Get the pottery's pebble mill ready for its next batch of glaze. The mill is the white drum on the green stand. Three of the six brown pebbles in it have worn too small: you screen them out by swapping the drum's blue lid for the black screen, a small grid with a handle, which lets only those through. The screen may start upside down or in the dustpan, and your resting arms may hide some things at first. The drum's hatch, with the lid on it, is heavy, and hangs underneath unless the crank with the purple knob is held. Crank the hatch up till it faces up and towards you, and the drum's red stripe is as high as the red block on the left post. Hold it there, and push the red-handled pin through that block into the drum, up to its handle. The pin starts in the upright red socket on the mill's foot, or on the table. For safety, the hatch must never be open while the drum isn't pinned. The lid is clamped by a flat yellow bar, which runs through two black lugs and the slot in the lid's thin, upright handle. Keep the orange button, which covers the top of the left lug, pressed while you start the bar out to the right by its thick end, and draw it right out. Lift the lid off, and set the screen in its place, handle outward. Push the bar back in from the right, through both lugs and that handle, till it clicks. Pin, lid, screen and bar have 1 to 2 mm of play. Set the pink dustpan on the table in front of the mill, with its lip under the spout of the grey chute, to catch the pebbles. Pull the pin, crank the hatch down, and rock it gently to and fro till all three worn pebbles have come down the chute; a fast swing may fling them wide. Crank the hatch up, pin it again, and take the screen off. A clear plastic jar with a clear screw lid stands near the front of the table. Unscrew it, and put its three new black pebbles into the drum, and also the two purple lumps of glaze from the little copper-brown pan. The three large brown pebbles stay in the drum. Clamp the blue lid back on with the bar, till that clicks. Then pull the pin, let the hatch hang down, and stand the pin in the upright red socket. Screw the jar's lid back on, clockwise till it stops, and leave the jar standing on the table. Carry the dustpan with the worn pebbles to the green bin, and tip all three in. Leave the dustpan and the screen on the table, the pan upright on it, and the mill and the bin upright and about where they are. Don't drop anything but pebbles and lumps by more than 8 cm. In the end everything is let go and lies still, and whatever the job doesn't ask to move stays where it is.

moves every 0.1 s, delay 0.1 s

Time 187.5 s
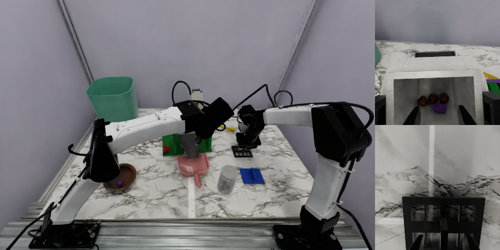C540 R573651389499597524600500504038 L511599388485540590599502515037

R500484500 L500484456499498498500
R500472499 L477506459490496498500
R500461498 L456526464482495498500
R495446492499503500509 L435543470474494498500
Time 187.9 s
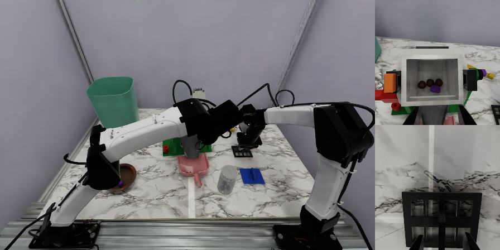C540 R573648388499597523600500504038 L511596375487543589599501514037

R490438483498506501509 L430535473472493490500
R482436464493512501525 L432528476471492484500
R475438446488517501520 L438532477471492482500
R468448431485520500528 L443540475469493483500
